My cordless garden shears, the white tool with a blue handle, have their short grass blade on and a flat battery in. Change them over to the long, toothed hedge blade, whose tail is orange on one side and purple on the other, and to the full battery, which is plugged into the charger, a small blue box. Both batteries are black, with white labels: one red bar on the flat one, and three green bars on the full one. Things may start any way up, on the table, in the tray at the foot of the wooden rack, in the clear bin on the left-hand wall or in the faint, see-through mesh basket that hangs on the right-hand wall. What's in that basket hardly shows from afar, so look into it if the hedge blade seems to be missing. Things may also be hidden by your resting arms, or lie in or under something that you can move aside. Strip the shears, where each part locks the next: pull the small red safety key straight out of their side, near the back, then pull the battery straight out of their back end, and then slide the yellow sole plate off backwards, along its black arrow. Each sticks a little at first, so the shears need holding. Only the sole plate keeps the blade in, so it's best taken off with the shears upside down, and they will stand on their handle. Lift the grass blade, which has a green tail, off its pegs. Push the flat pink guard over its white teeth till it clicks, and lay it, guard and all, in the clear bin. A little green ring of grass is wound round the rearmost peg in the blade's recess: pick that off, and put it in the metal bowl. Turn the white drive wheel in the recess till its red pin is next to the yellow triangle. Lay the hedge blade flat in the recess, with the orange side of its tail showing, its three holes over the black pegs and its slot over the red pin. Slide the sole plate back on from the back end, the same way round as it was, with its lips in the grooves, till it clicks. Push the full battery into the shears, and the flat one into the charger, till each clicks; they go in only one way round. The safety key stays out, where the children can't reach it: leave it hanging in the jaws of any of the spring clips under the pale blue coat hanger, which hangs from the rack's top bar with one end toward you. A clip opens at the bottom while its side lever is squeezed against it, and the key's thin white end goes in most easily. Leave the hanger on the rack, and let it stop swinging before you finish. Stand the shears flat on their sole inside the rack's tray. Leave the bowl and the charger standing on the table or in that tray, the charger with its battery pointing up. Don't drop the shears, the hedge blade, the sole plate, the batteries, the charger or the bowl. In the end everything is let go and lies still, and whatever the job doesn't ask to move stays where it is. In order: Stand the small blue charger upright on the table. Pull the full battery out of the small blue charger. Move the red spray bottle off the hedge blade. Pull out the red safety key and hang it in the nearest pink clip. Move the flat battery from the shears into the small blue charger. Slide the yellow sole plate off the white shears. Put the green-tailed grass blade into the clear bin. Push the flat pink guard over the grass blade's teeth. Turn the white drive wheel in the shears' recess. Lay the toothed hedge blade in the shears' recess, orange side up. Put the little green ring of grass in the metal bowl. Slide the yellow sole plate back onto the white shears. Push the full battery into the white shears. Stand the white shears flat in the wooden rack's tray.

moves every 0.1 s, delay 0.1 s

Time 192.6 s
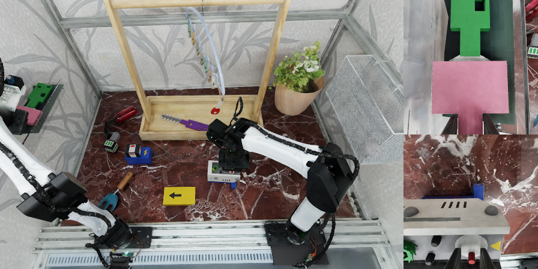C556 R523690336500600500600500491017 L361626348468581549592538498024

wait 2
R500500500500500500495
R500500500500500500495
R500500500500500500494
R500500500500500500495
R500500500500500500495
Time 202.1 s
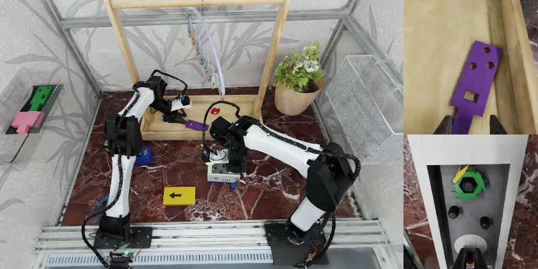C556 R524690339501600498509502600007 L473703408568573499498500400036

R505506499 L501496501
R505506499 L500497501
R505506499 L500497501
R505506499
R505506499
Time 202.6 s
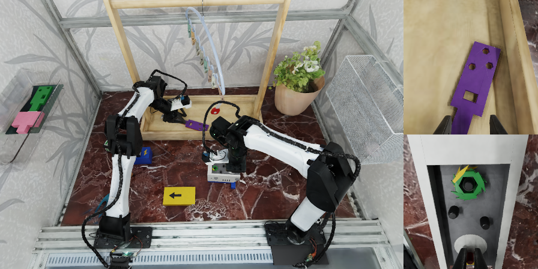C556 R524690339501600498509502600007 L473702408568573498498500400036

R504503500500500499514 L500500500501500500530
R503499501501500500510 L500499500501500500530
R502493501501500500506 L509507499500501500516
R502488502 L518514498
R502475502 L524520497
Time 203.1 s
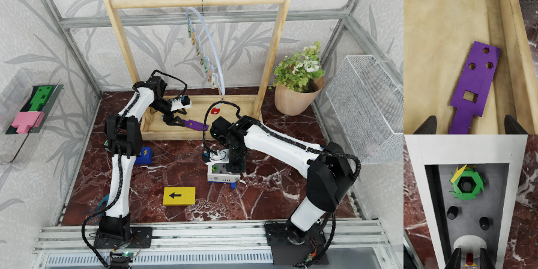C556 R524691339501600498510502600017 L473703409568573499498500400065

R501463501 L526525497
R486462499501499504500 L524519499
R477470496500499506500 L517515503
R478482493498499506500 L510513503
R476491491497499506500 L505512502
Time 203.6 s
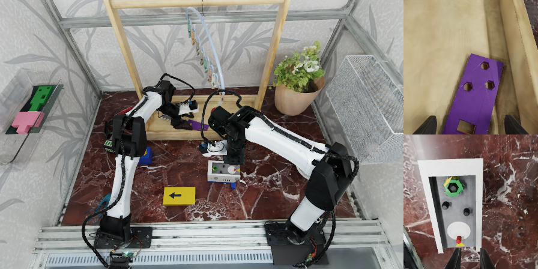C556 R521681343497600503510497599017 L482708407569573497496501400066

R477494492498500507500 L503511501
R476494494499500508500 L502511500
R476494496500500509500 L502511499
R477493498500500509500 L502511499
R478493498500500508500 L502511498
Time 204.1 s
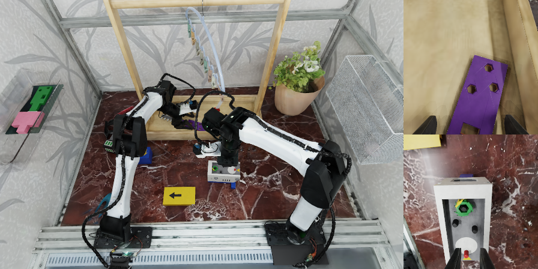C556 R515682341493600500509500600017 L482708408569572499496502400066

R479492498500500508500 L501510498
R479491498501500508500 L500508499
R480491498501500508500 L500505500
R481491498501499507500 L500502501
R484491498501499506500
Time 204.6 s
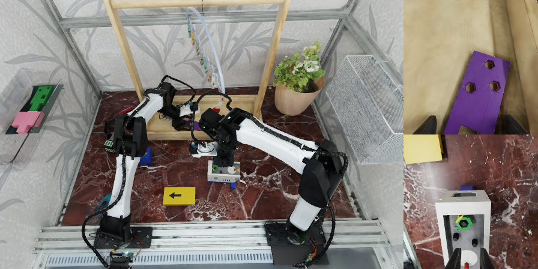C556 R511683342489599500510501600017 L482711408569573498497500400066

R486491497501499506500
R488490497500500505500
R489490497500500505500
R490490496500499505500
R491490496500499504500
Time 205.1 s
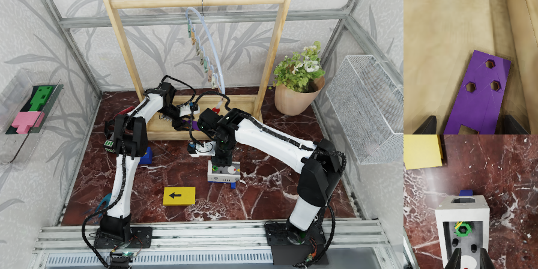C556 R509683342488599501510500600017 L482711408568573498497500400066

R492491496500499504500
R495493498
R499496498
R500497499
R501497500
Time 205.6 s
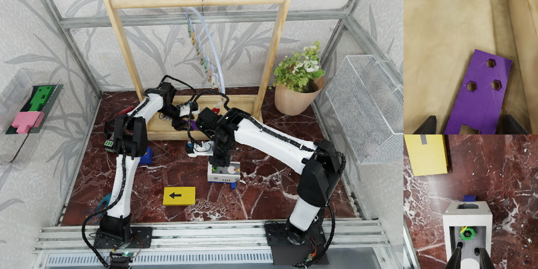C556 R507681341485599500509501600017 L482711408568573498497500400066

R501497500
R501497500
R501497500
R501497500
R501498500
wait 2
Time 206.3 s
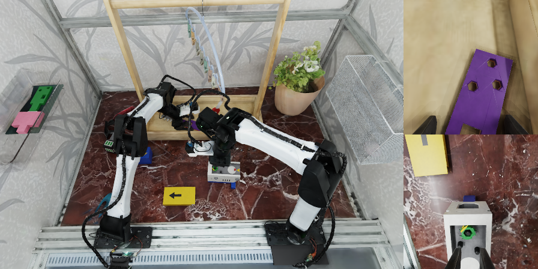C556 R507681341484599500509501600017 L482711408568574499498500400066

hold
hold
R499506498500500500513 L501499499500501499460
R498512496501500501513 L500499499500501499460
R498517496501500501507 L500500499500501499460
R498519497 L500500499500501500460
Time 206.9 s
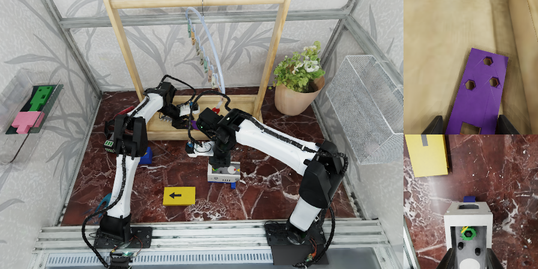C556 R507682341484599501509501600029 L482711408568573498497500400053

R497517501 L500500499500501499460
R496515502
R497514502
R498514501
R499514500
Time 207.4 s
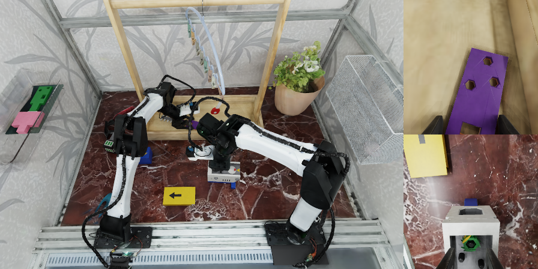C556 R507686340483598501509500600029 L482711408568573498497501400053

R499516500
R499513500
R499510500
R499508500
R500508499
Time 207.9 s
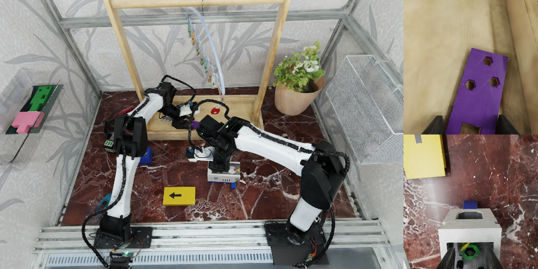C556 R506688341482598502509500600029 L482711408568573498496501400053

R500507499
R500505500
R500503500 L500501500500499501460
R500503500 L499501500500499501460
R501503500 L499501500500499501460
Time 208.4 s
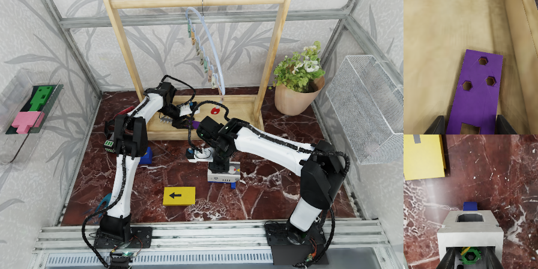C556 R506689340482598502509500600029 L482711408569572498496501400050

R501503500
R501503500
R501503500
R501502500 L498501500
L498501500
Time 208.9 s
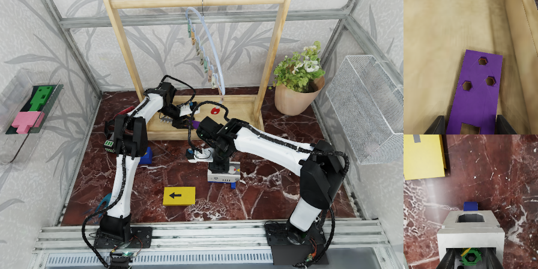C556 R506690340482598502509500600029 L482711408569572498496501400049

L498501500
L498501500
R501500500500500499495 L498501500
R501500500500500499495 L498501500
R500500500500500500494 L498501500
R500500500500500500494 L498501500
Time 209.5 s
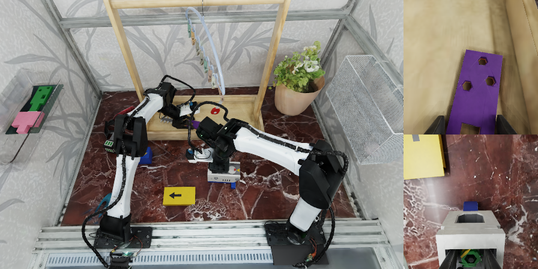C556 R506690340483599502509500600024 L482711408569572498496501400049

R500499500500500500494 L498501500
R500499500500500500494
R500499500500500500495
R500499500500500500495
R500499500500500500507
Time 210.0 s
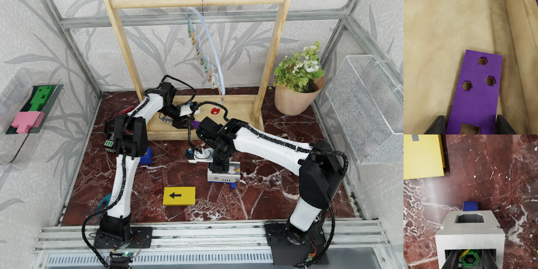C556 R506690340483599502509500600021 L483711408569572498496501400049

hold
hold
hold
R500494500 L499500502500495501490
R499489500 L498500504500489500490
R503477502500502501500 L497500507500485500490
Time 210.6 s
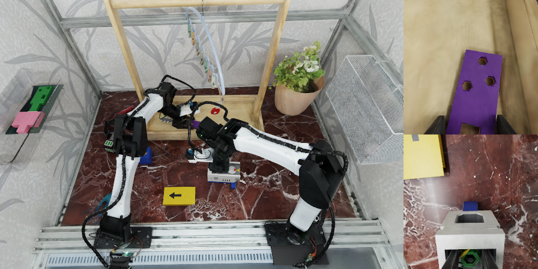C556 R506690340483599502509500600021 L482711408569572499498501400049

R507468503501504501500 L498500511500482499490
R522472503501512501500 L499500515501481499490
R536478503501518501500 L498500517501481499490
R537484502501517501500 L499499515502485499490
R540489502501519501500 L498499516502485499490
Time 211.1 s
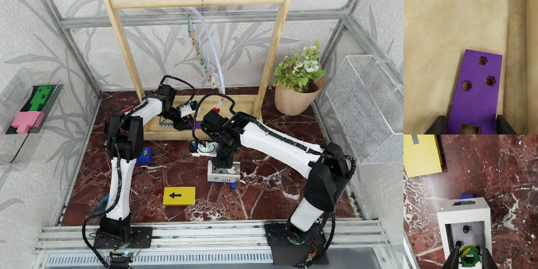C556 R511682341483598504519500598021 L482711408567573511517498402049

R541493502501521501500 L497499517503484499490
R534496501501518501500 L496499516503486499490
R537493503502519501500 L496499514503490499490
R538492504503520502500 L497499513503494499490
R533494502502517501500 L497500510503497499490
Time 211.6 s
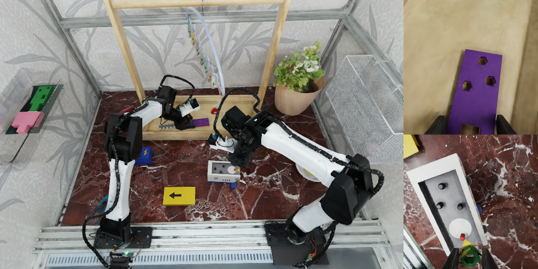C556 R526680342484598508541500591021 L482711410565574519531497405049

R536494503502519501500 L497500508503498499490
R538494503502520501500 L497500508503499499490
R533496501502517501500 L498500506503499499490
R537495502502519501500 L498500505
R538495502503520501500 L498500503
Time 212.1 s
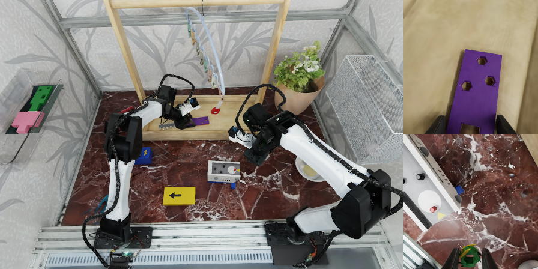C556 R540679344486598513562499578021 L482711412564574522533499406049

R533496501502517501500 L498500501
R536496501502518501500
R538495501502519501500
R532497500502516501500
R534496500502517501500
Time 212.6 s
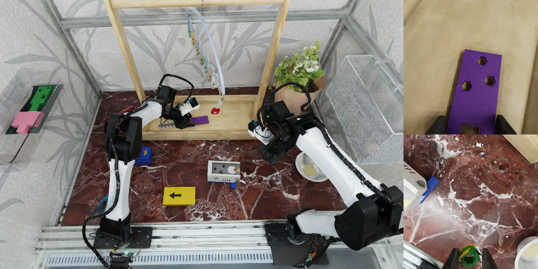C556 R555677345489598518580498560021 L482711412564573524534501406049

R536497500502519501500
R531498500502516501500
R533500500502517501500
R536502500502518501500
R531502501502516501500
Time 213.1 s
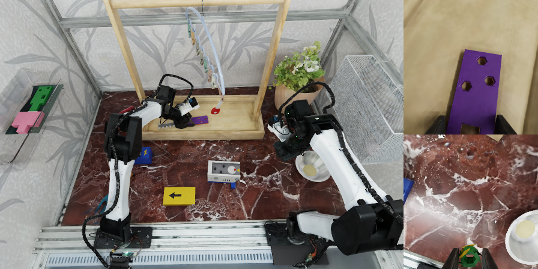C556 R568677346493598521591498540021 L481711413564573524534501406049

R532505502503516501500
R532508504504517501500
R530508505505516501500
R531511507506516501500
R531514509506516500500
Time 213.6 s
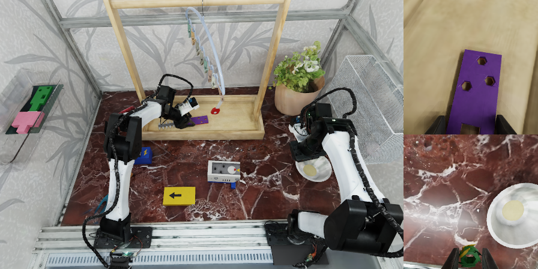C556 R582680345498598520599499517021 L481711413564573524534501406049

R530515509506515500500
R531520511506516500500
R531525512506515500500
R532529512505515500500
R525521512506512500500
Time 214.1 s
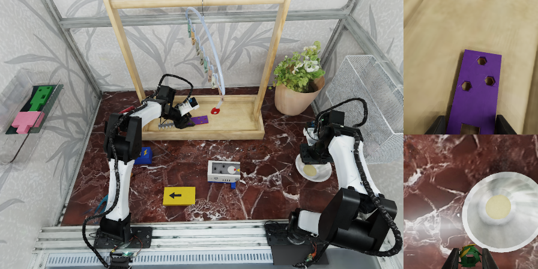C556 R594689345502598521600499496021 L481711413564573524534501406049

R522516513507510499500
R519513513507509499500
R518514511506509499500
R516514509505508500500
R514511508505506499500
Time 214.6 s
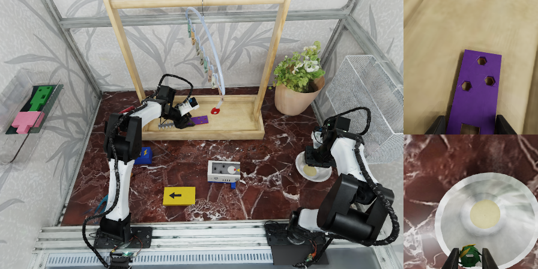C556 R601697347504597522599499483021 L481711413564573524534501406049

R513508508505505499500
R511507507505504499500
R510507506504505499500
R509507505504505500500
R509507505503505500500
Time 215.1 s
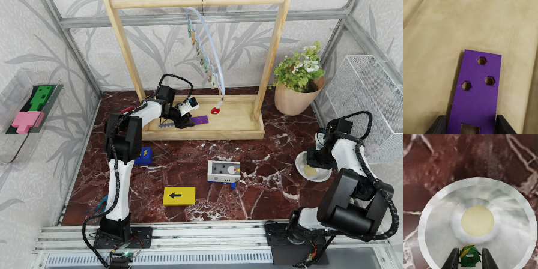C556 R604700347506597523598499478021 L481711413564573524534501406049

R509506505503504500500
R506504505503502500500
R504502504503501499500
R503501503503501499500
R503501502503501500500
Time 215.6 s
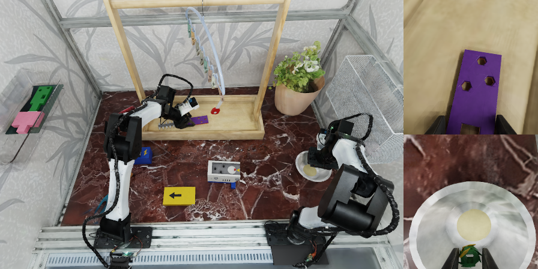C556 R606702348507597524597499475021 L481711413564573524534501406049

R503500502503501500500
R502499503
R501499503
R500499502
hold
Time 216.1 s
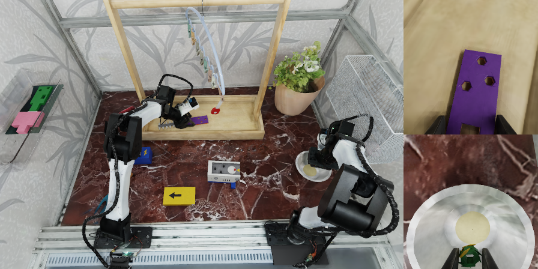C556 R607702349507597525597500474021 L481711413564573524534501406049

hold
R500498500
R500498500
hold
hold
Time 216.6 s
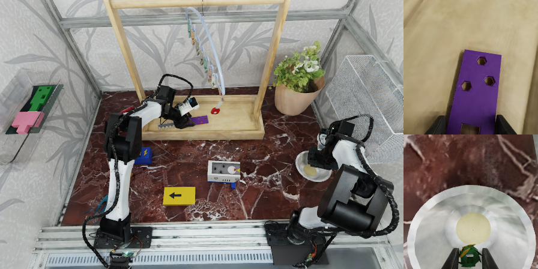C556 R607702349507596526597500474021 L481711413564573524534501406049

hold
hold
R500511500 L501500500500500500516
R500520500 L501500500500500500516
R500520500 L501500500500500500515
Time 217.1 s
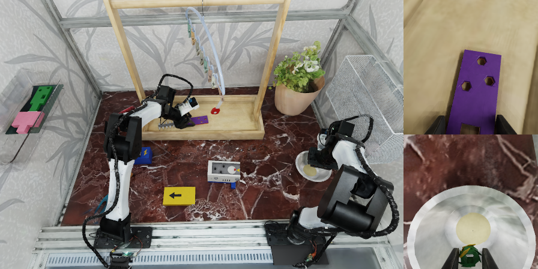C556 R606703349507596526597500474021 L481711412564573523534500406056

R501521502 L504498503501503500500
R503520504 L507497504502505500500
R502521503 L508497504501506500500
R502519502 L509498505502506499500
R502512503 L511498506502507499500
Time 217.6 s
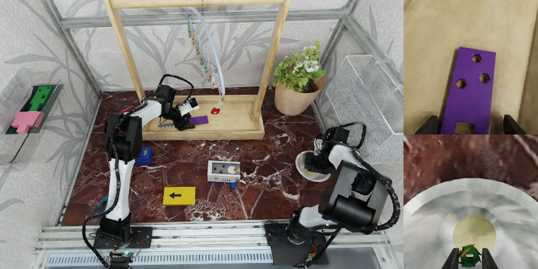C556 R606710348507596526597500474021 L481711411564574519532497405063

R502507504 L513498507503509499500
R501505503 L514498508504509499500
R500505501 L514498507504509499500
R500505500 L515498505504510499500
R500505500 L515497506504510499500
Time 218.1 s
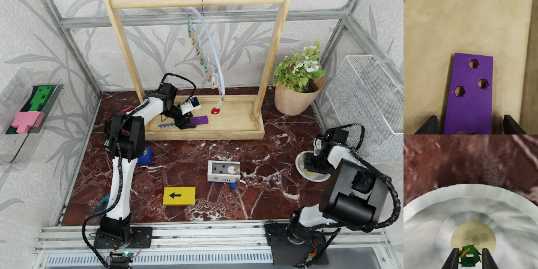C556 R607711349507596527597500474021 L483711412565574514524496403063

R500505500 L512498505504508499500
R500503500 L509498504503505499500
L507498504503503499500
L507497506504502498500
L507497508505502498500
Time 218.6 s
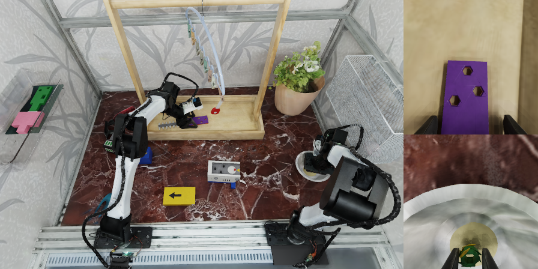C556 R607713349507596526597500474021 L485711412566575509519496402063

L507497508505502498500
L506498508505502498500
L505498506504501499500
L503498505
L501498504
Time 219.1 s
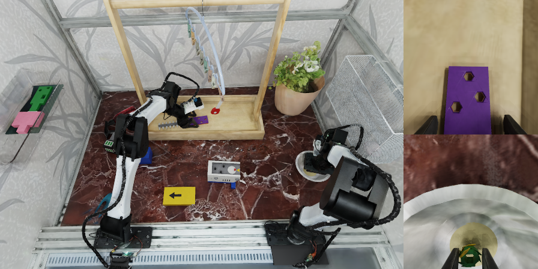C556 R607713349507596526597500474021 L486711413567574510517498401063

L500499503
hold
hold
hold
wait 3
R500500500500500500515 L501502499499500500460
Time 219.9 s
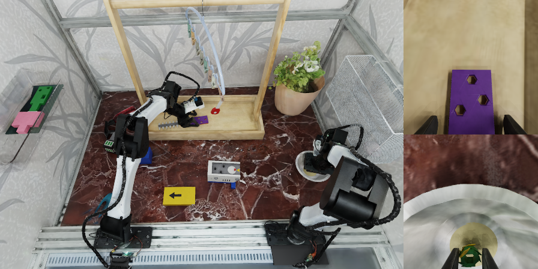C556 R607713349507596526597500474021 L487710413567573511517500401063

R500500500500500500515 L502504499499501500460
R500500500500500500510 L502503499500501500460
L501503499500501500460
L501503498500500500460
L501503498499500500460
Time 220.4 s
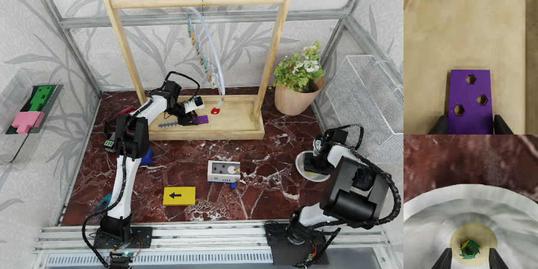C556 R607713349507596526597500474035 L487710414567573511517500401044

L501503498
L501503498
L501503498
L501503498
L501503498
L501503498
L501503498
L501503498
L500503498
L500503498
L500503498
L500503498
L500503498
R499482499 L500487498
R499464499 L499471498
R485449498502498505500 L497453494498498499490
R471441497505495510500 L494436493499496496490
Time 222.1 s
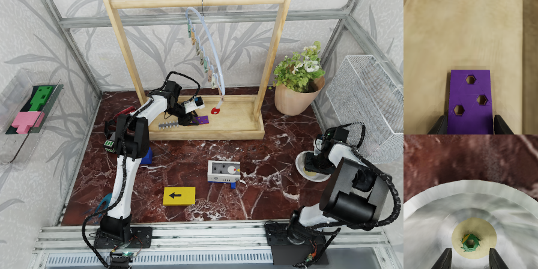C556 R606709349506596526597501474035 L487710412567573509516497401044

R452449488504493518500 L490426485497491490490
R457469486500494517500 L492427489500492489490
R450474484500493520500 L492418484500490484490
R446471484502492522500 L490417484498486480490
R438461485505491525500 L487419475494484478490
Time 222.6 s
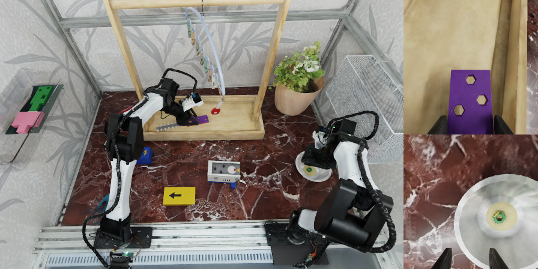C556 R595694347489595531597517481035 L486699404571570506523486404045

R453466490505493519500 L492429488500488482490
R451466490505493521500 L494424492502488481490
R447466488504492523500 L494423488501487479490
R438459487506491526500 L490422477497484477490
R453465490505493520500 L492429488501488481490
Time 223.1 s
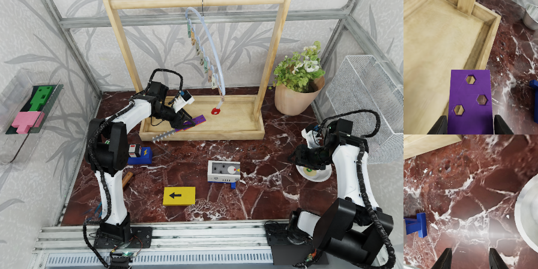C556 R577684343463587534591541492035 L483686391581558510535467412044

R452464489505494521500 L494425491503487480490
R454466489504494521500 L496432493503488481490
R451464488505493522500 L495439486500487481490
R454464489505494521500 L497438489502488481490
R455465490505494522500 L498437491504487481490
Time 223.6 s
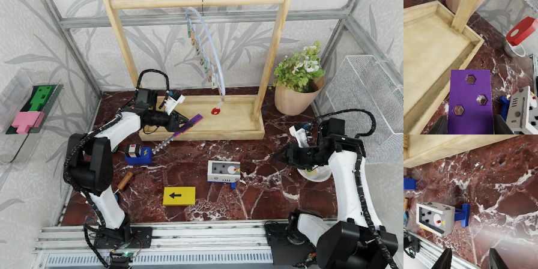C556 R560673340441573534579561503035 L482674382588544519541451423044

R454466491505494522500 L499438491504486480490
R460470494505495521500 L500441493505488482490
R460473495504495522500 L500441494505486481490
R459473497504495524500 L502442494505485480490
R466476498504495520500 L501447496506486483490
